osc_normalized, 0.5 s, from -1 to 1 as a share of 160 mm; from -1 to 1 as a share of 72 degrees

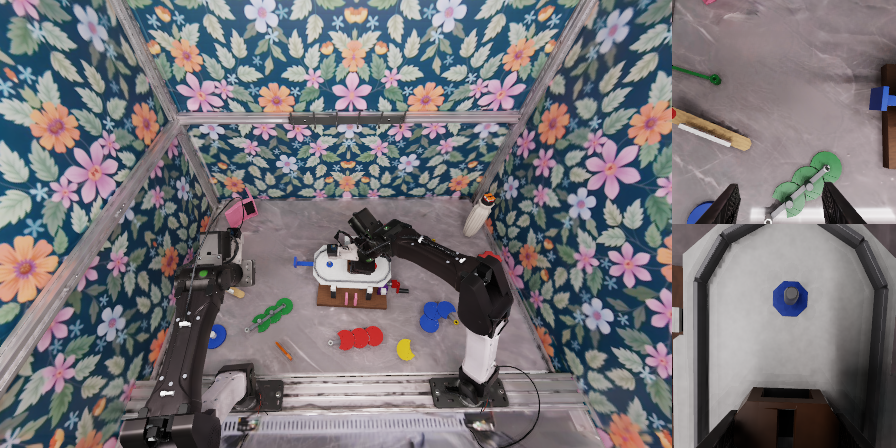R 346 0 122, 22 34 -92, 98 -6 21, 58. L 269 315 212, 57 0 -82, 1 -100 1, 53. Camera -119 62 883, 64 -1 -77, -1 -100 0

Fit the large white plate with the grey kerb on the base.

[-0.017, -0.001, -0.020, -0.002, 0.001, 0.001, 0.08, 0.000, 0.000, 0.000, 0.000, 0.000, 0.000, -0.15]
